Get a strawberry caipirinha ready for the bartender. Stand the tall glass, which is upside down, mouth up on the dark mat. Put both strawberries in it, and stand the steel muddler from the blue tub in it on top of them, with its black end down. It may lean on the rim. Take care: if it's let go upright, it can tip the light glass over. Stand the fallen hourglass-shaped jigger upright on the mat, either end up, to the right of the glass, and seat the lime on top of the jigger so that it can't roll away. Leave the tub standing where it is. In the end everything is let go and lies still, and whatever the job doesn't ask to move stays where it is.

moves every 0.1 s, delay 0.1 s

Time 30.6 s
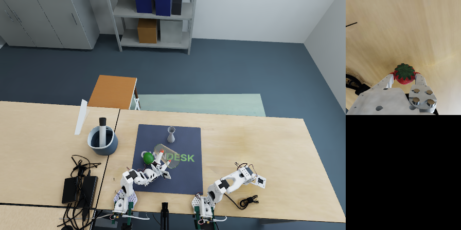C557 R596736308522597505464513408030 L503727329578505562530585456071

R480490522506500496490
R476489527507498496490
R486493515504499498490
R485493513505499498490
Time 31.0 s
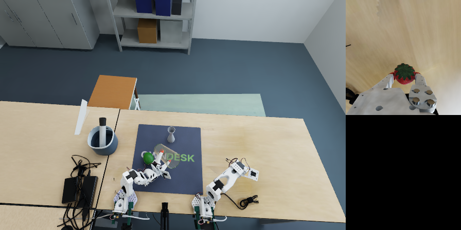C557 R588733317525596513467521408030 L503727329578505562530585456071

R477491517507500498490
R472489521509498498490
R484493512506499499490
R482494509505499500490
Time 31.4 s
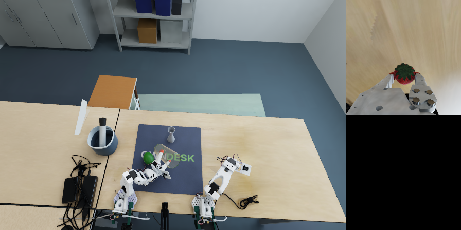C557 R580730322526594521470528409030 L503727329578505562530585456071

R473491512508499501490
R468489515510497501490
R467490511509497502490
R465490507509496504490
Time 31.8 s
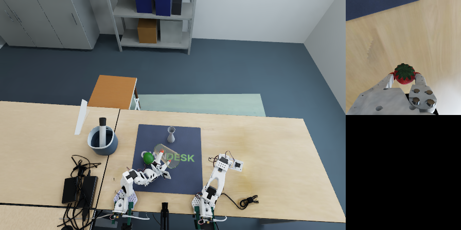C557 R568727328524591533473539412030 L503727329578505562530585456071

R466490505509496504490
R466489502509496506490
R465489498508496507490
R465489497509496508490
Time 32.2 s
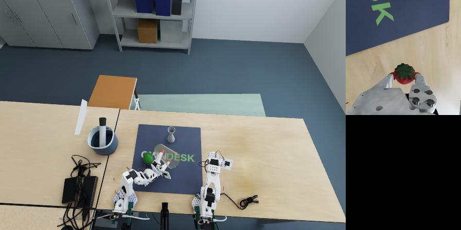C557 R553722330514588546475548416030 L503727329578505562530585456071

R466489494508496509490
R466488491507496510490
R471488492506496510490
R472488489506496512490
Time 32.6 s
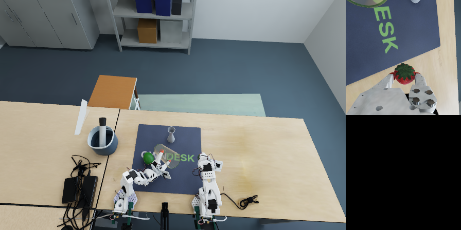C557 R537718326497584554474552418030 L503727329578504562530585456071

R470487486505497515490
R477489489504497512490
R477489489503497513490
R472488487503496517490
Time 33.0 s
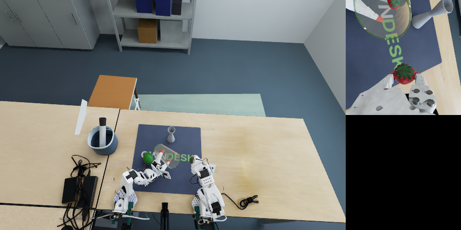C557 R528715322481581556469549419030 L503727329578504562530585456071

R470489486503495519490
R470491487502495519490
R472495489501494518490
R476499492500495515490
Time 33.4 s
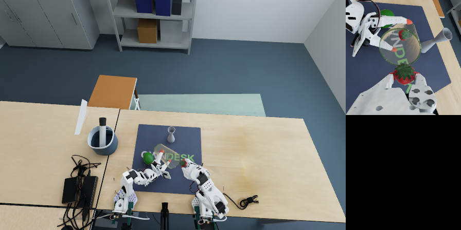C557 R515711316457572555464542417030 L503727329578504562530585456071

R485500495500497509490
R491503502500499504490
R492505507
R492507507
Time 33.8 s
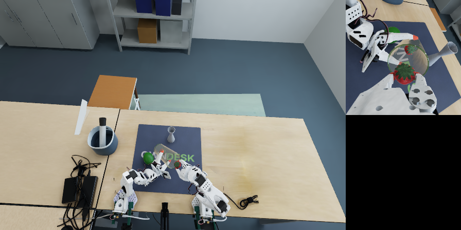C557 R510712317449567555463541416030 L503727329578504562530585456071

R493507505
R496504503
R498504503
R497504504499502501490
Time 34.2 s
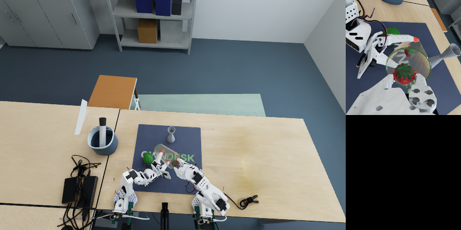C557 R508714319449567554463540416030 L503727329578504562530585456071

R497504505
R498504506
R498504506
R499503503
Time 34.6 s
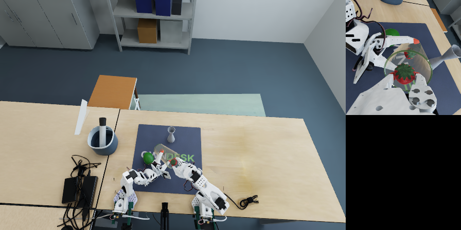C557 R506715320449567554463540416030 L503727329578504562530585456071

hold
hold
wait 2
R498504504499501501490
R496507507
